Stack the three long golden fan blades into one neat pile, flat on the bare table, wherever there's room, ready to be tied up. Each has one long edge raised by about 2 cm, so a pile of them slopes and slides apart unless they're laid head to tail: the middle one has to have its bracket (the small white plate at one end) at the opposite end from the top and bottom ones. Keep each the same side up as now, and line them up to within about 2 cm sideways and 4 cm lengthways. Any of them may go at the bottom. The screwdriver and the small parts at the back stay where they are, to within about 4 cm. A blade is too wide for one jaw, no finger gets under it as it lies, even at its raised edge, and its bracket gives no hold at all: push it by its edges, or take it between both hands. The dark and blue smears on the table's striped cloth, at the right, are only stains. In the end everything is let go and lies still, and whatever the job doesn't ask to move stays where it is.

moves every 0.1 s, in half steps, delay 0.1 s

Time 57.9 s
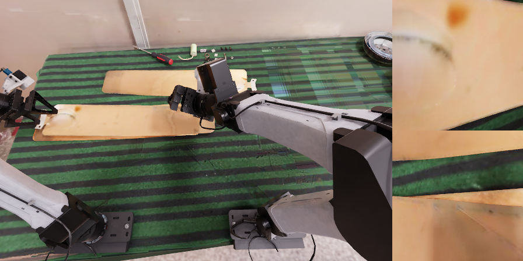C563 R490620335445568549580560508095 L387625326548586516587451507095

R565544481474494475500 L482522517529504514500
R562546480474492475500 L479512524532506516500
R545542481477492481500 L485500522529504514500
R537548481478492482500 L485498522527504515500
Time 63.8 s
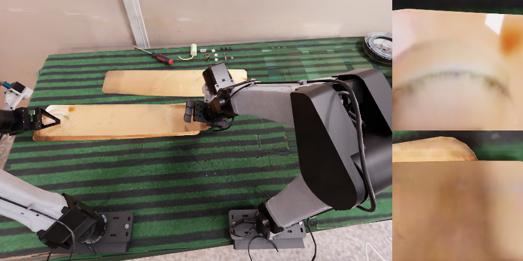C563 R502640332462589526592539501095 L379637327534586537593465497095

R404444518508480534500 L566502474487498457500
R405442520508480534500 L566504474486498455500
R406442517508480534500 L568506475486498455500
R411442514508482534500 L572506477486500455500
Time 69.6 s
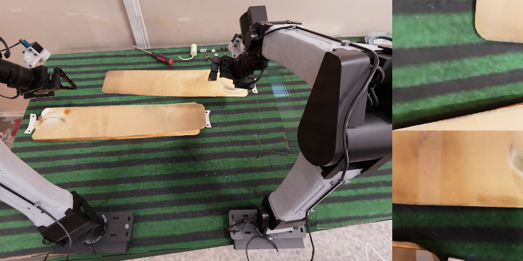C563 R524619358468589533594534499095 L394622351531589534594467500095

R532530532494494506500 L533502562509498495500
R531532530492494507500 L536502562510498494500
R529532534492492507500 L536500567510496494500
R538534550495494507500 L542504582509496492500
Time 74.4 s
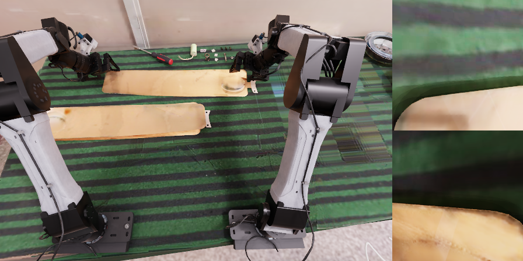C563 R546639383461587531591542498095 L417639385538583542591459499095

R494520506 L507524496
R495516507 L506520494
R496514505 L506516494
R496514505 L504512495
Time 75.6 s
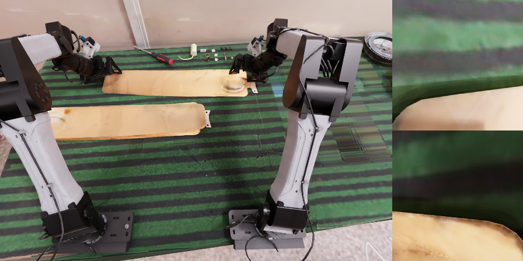C563 R546641384461586532591542498095 L418642385538583541591459499095

R493498500 L498506497498498501500
R484496500 L500512496496498500500
R472496500 L499514494
R462496499500496500500 L499516491494498501500
R451494496500494504500 L499516491494498501500
R449492492500494507500 L499516491
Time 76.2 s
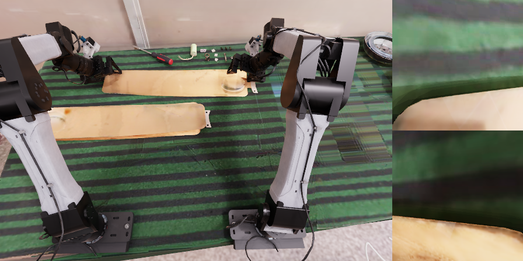C563 R543642385462587532591541498095 L418642385538583541591459499095

R451490491499494510500 L499516491494500501500
R443490489497492511500 L499516491
R436488486496490514500 L507516489495502499500
R428486483497488515500 L514516488494502497500
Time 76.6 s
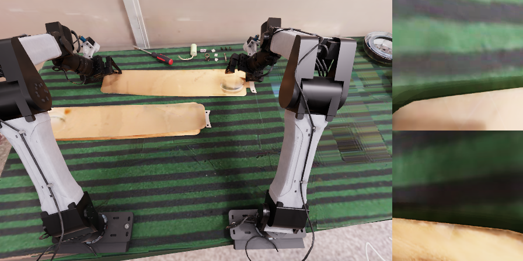C563 R542642385463587533592540498095 L418642385537583541591459500095

R420484481496486521500 L535512485491506489500
R412482479496484525500 L553512479490510483500
R409482478496482525500 L559510478489512481500
R404480477497480527500 L569508476490514478500
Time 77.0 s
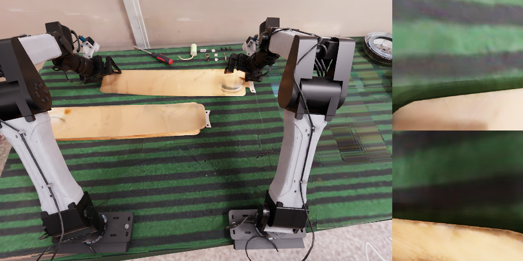C563 R542642386463587533592540497095 L417642385536583542592460500095

R398478475495478528500 L576506475490516474500
R396478475496478530500 L583506476490516474500
R393476474495478531500 L589504474489518472500
R389476471496476533500 L593502474489518469500
R385474472496476533500 L598500474490520467500
R382474471495474535500 L604500473489522465500
R382474471495474535500 L606500472489522465500
R382474471495474535500 L606500472489522465500
R382474471495474535500 L606500472489522465500
R382474471495474535500 L606500472489522465500
R382474471495474535500 L606498472489522465500
R382474471495474535500 L606500472489522465500
R382474471495474535500 L606500472489522465500
R382474471495474535500 L606500472489522465500
R382474471495474535500 L606500472489522465500
R384470474497474534500 L607484478492522466500
R387468475498474536500 L610468483496522465500
R388452477499474535500 L609452486496524465500
R386436478499474535500 L609436486499524466500
R386420478499474535500 L610420487499524466500
R388404481502474536500 L609408488501524465500
R387406484504474535500 L609410493502524467500
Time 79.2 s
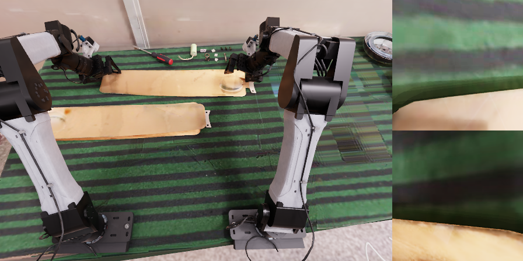C563 R542641385463588531592540496095 L417641384536584540592460501095

R386414487506474535500 L609418493503524466500
R386420487506474535500 L609428493503524466500
R387422488508474534500 L610434490504524467500
R387420491508474534500 L611434492506524467500
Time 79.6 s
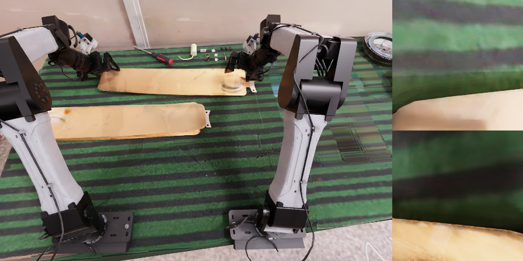C563 R542640384463588530592540495095 L417638384537584539592460501095

R387420491509474536500 L609436493506524467500
R388420493509474536500 L611436492506524467500
R388424493509474536500 L609436493506524467500
R388424493511474535500 L611436492506524467500
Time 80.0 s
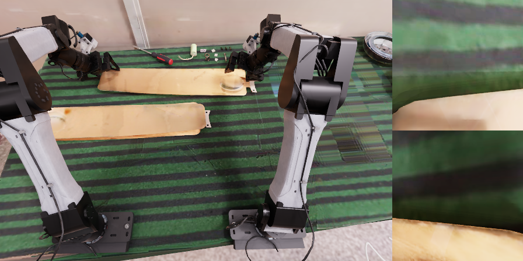C563 R542639384463588529592540495095 L417638384536584539592460501095

R388424493511474535500 L611436492506524467500
R388424493511474535500 L611436492506524467500
R371408493511474535500 L595420492506522467500
R371408493511474535500 L594420490506522467500
R372408495511474535500 L595420492506522467500
R376410493511474535500 L597426493506522467500
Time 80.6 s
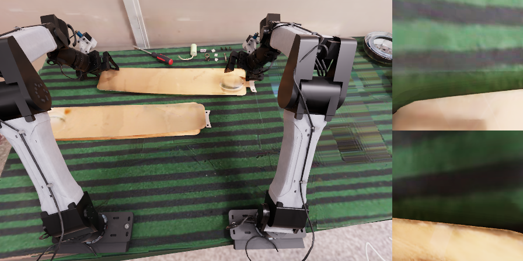C563 R541639384463588529592540495095 L417637384536585539592460502095

R378412492511474535500 L601428491506524467500
R379414491511474535500 L602428492506524467500
R380414492511474535500 L602428492506524467500
R380414492511474535500 L602430492506524467500
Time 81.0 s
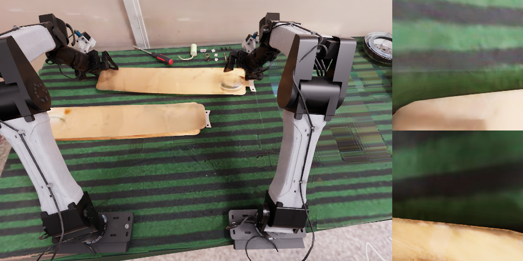C563 R541638384463588529592540496095 L416636384536585539592460502095

R380414492511474535500 L602432492506524467500
R380414492511474535500 L602432492506522467500
R380414492511474535500 L602432492506522467500
R380414492511474535500 L602432492506524467500
R380414492511474535500 L602434492506524467500
R380414492511474535500 L602432492506524467500
R500500500500500500500 L500500500500500500500
hold
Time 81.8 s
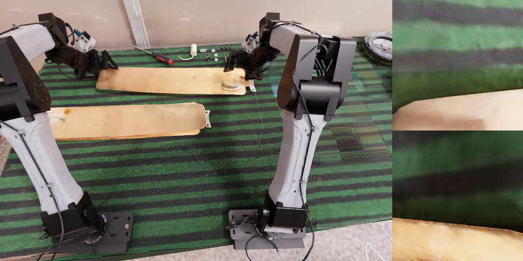C563 R541638384463588529592540496095 L416636384536585539592460502095

R493498500 L504498500
R491496501 L507496500
R493496500 L503494501
R496496500 L503494501
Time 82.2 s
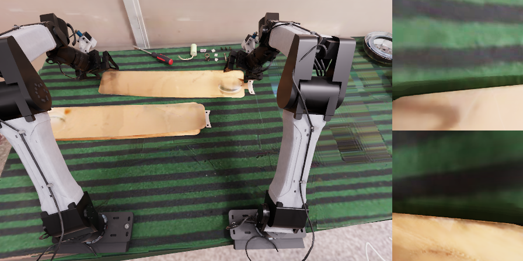C563 R540638384463588529592540496095 L417637384537585538592460502095

R496496500 L501494502
R503492498504498502500 L492500498503500498500
R511488496508498502500 L484504496505502497500
R518486495509498504500 L478506494507502496500
R515478498511498503500 L480498498508502498500
R512484500508498502500 L480498502509502499500
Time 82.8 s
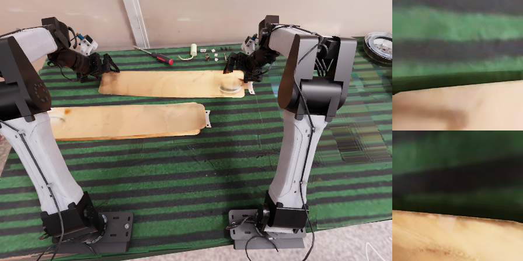C563 R540640383462588529591541496095 L417639383538585537591459502095

R508486502509498499500 L487500505507502500500
R505482509512496500500 L494500506507502500500
R505482509512496500500 L496504505507502500500
R504486507509498499500 L498510504504502500500
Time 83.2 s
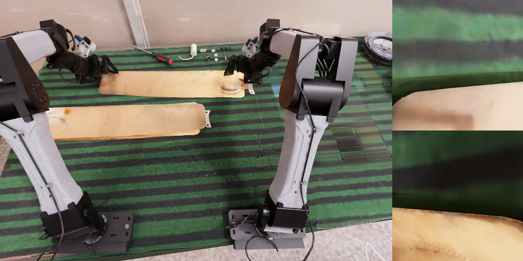C563 R541641382461587530591542496095 L416640383538584539591459502095

R505486504506498499500 L496504505504502500500
R505486504506498499500 L495498507507502500500
R505486504506498499500 L497496506506502499500
R504486502506498499500 L498496504
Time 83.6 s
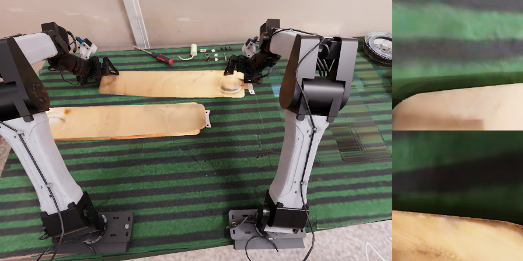C563 R541641383461587531591542497095 L416642383537584539591459501095

R504486502 L497496502
R505486501 L497496502
R505486501 L497496502
R504486502 L496496500
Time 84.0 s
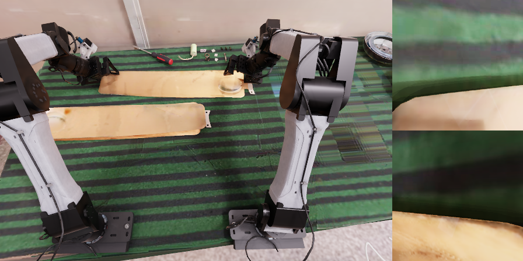C563 R541641383461587531591542498095 L416642383538583540591458501095

R504488502 L496496500
R504488502 L496498500
R504488502
R504488502
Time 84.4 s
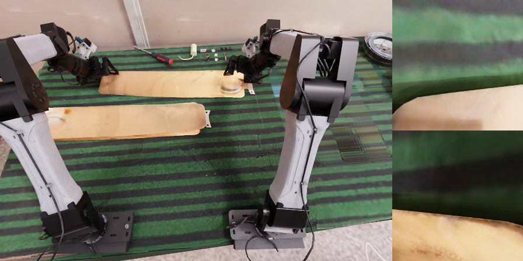C563 R541641383461587531591541499095 L415641383539583540591458500095

R502488503
R499490503
R498494501
hold
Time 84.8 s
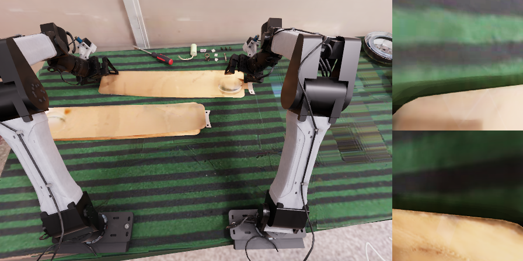C563 R541640383461586532591541499095 L415641383539583540591458500095

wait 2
R494502501 L499504498
R489506502 L501512497498500501500
R478504501 L501514495496500500500
R470504501499500503500 L502516492
R460502498499498505500 L500516493
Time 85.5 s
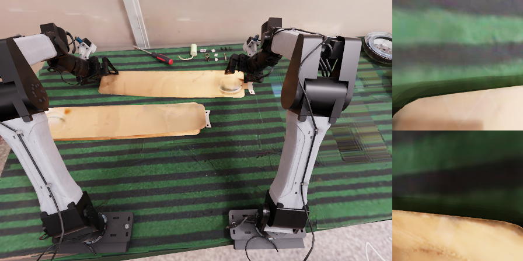C563 R541640383461586533591541499095 L415641383539583541591458500095

R452500497500496507500 L502516492
R450498497498496508500 L502516492
R444498495499496510500 L505516493494500501500
R439496494498494513500 L515516489492502498500
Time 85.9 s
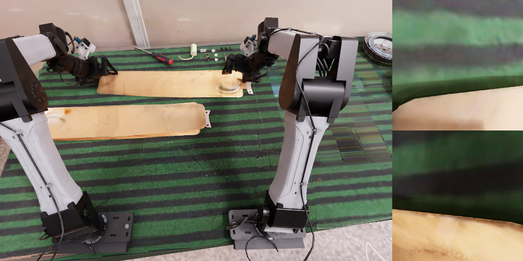C563 R538640383461586533591541500095 L414642383538583541591459500095

R436494493499492514500 L524514489493504495500
R435494491498490517500 L542512485491508489500
R430492490498488520500 L557512483491510484500
R427492489498488520500 L561512481490510483500
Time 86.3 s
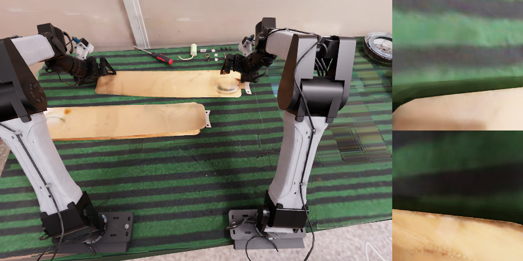C563 R537640383461586533591541500095 L413642383537583542591459501095

R421490487498488520500 L570510481488512479500
R419490487497486523500 L576508480489514476500
R416488486497486523500 L580506479489514476500
R413488485498484524500 L586504481490516474500
R410486484498484524500 L592504480489516472500
R406486485497484527500 L598502478489518469500
R405486483497482527500 L603500478489518469500
R406486485497482527500 L603502478489518469500
R406484485497482527500 L600502477489518469500
R406484485497482527500 L600502477489518469500
R406484485497482527500 L600502477489518469500
R406486485497482527500 L600502477489518469500
R406486485497482527500 L600502477489518469500
R406484485497482527500 L600502477489518469500
R406484485497482527500 L600502477489518469500
R432496486497488518500 L575506482492514477500
R457508490494494510500 L548508487492508486500
R457508490494494510500 L550510487492508486500
R468516488495496507500 L540510489494506490500
R478524490493500504500 L526512490493504492500
R478524490493500504500 L528512489493504492500
R478524490493500504500 L528512489493504492500
R462518485493496508500 L545510486490508487500
R449516483492492514500 L559510482490510483500
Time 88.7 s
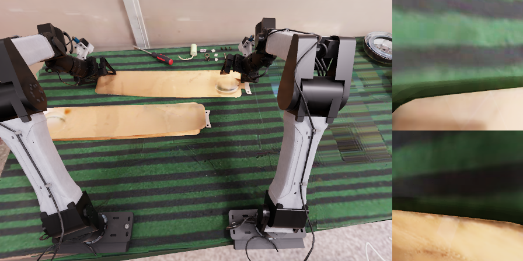C563 R537640383461586533591541499095 L413642383537583542591459501095

R442512483493490516500 L566508483491512480500
R434508482492488518500 L574508481490514478500
R427504482493488520500 L580506479489514476500
R423502482492486523500 L585506479490516474500
R417500481493484525500 L589504479489516472500
R412498479493484525500 L595504478488518470500
R407496479493482527500 L602504476489518469500
R403494480494482529500 L605502474488518468500
R403494480494482529500 L603504475488518468500
R405494479494482529500 L603502475488518468500
R405494479494482529500 L603504475488518468500
R405494479494482529500 L603504475488518468500
R405494479494482529500 L603504475488518468500
R405494479494482529500 L603504475488518468500
R405494479494482529500 L603504475488518468500
R405494479493482527500 L603504475488518468500
R404484481495482528500 L604488480491520468500
R404472486498480529500 L603472487494520469500
R403458488500480528500 L602456490495520468500
R404442490501480530500 L603440491498520469500
R403428491503480529500 L602428492498520469500
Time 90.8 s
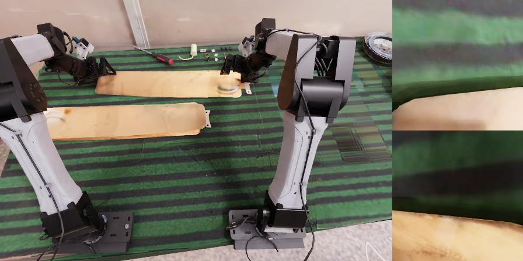C563 R537640383462586533591541499095 L413641383537583541591459501095

R403418491503480529500 L602418492501520469500
R403416491503480529500 L602410492501520469500
R403418488503480529500 L600406493501520469500
R401438485501480530500 L601410495504520470500
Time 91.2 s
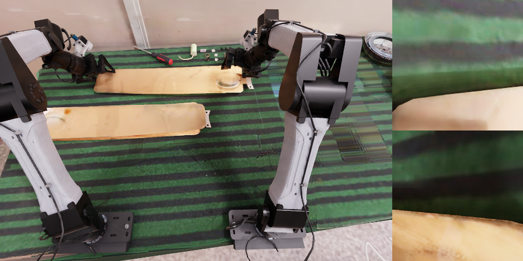C563 R537633384462586534591541499095 L413638383538584539591459501095

R402456482498480529500 L600420498505520472500
R403468484498480529500 L601430495506520471500
R403472484498480529500 L599432496506520471500
R402472487498480529500 L600430498506520471500
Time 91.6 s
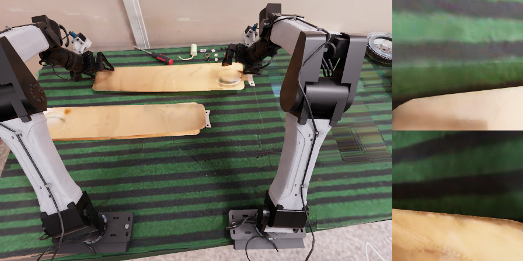C563 R537630384462586534591541500095 L413636383538584539591458502095

R402472487498480529500 L600430498506520471500
R402472487498480529500 L600430498506520471500
R402472487499480531500 L600430498506520471500
R402474487499480531500 L598432499506520471500
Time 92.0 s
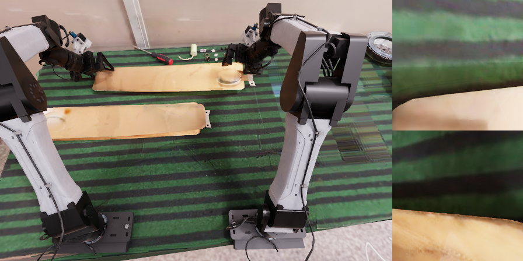C563 R537630384462586534591541499095 L413636382538584538591458502095

R402472487499480531500 L598430499506520471500
R395468489499480531500 L591422498506518471500
R387464488501480530500 L584414498506518471500
R376460488501478530500 L570408494506516471500
R363458486501478530500 L559406490506516471500
